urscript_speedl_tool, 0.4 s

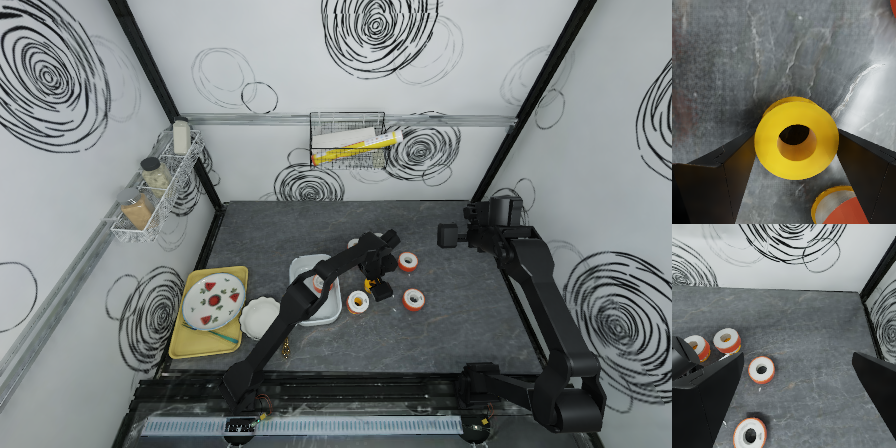R 348 588 477, -4 64 77, 100 0 5, 85. L 129 874 463, 12 99 3, 34 -2 -94, 53. Camera 896, 0 77 64, 100 0 0

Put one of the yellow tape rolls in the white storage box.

speedl(in_tool([0.000, 0.000, 0.000, 0.00, 0.00, 0.00]), a=5) # right
rq_move(4) # right
speedl(in_tool([-0.017, 0.006, -0.110, 0.00, -0.01, 0.09]), a=5) # left
rq_move(131) # left
